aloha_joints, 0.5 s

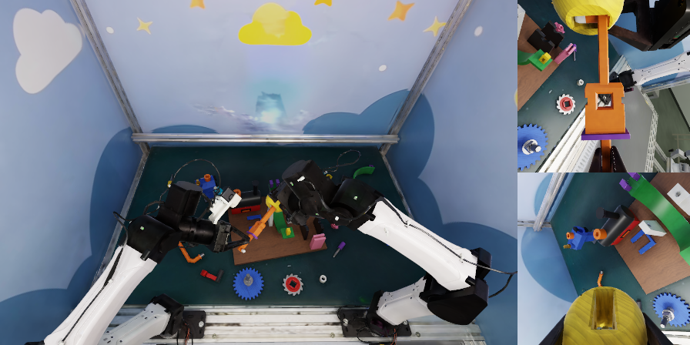R joints 56 84 94 -59 11 88, 244 -6 308, 53 43 -73, -39 -64 -66, 56. L joints -27 54 62 -54 49 -17, 140 85 290, 5 -87 -49, -55 -43 71, 8. Camera -132 60 879, 64 -2 -77, -1 -100 2
[-0.472, 0.949, 1.084, -0.949, 0.853, -0.301, 0.08, 0.973, 1.464, 1.645, -1.023, 0.191, 1.535, 0.59]

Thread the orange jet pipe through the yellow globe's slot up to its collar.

[-0.482, 0.999, 1.114, -0.919, 0.852, -0.320, 0.00, 0.973, 1.462, 1.642, -1.020, 0.202, 1.535, 0.46]
